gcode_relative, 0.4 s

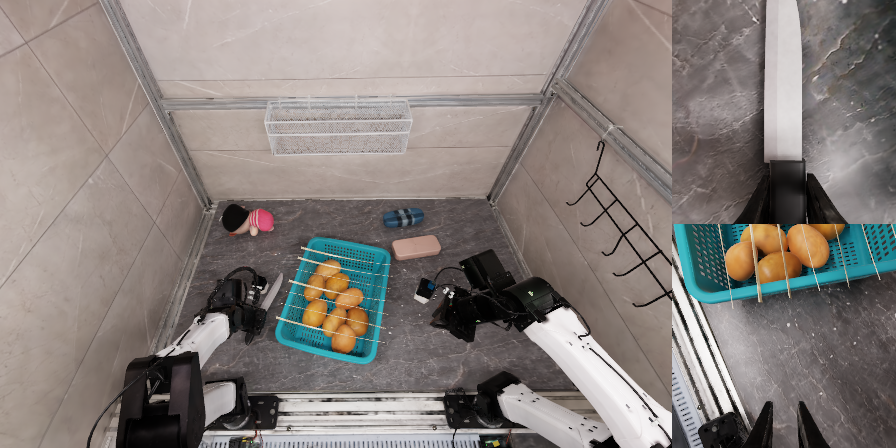R 158 -176 195, 19 44 -88, 91 -41 -1, 18. L 241 290 27, 41 -17 -90, -33 -94 3, 23. Camera -133 54 883, 65 1 -76, 0 -100 -1

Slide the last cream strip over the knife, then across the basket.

T1 G91 G1 X-0.1 Y0.4 Z-0.3 A-0.2 B0.6 C0.5 S18.4
T2 G91 G1 X0.2 Y-0.5 Z-6.8 A-0.3 B0.0 C0.2 S0.0
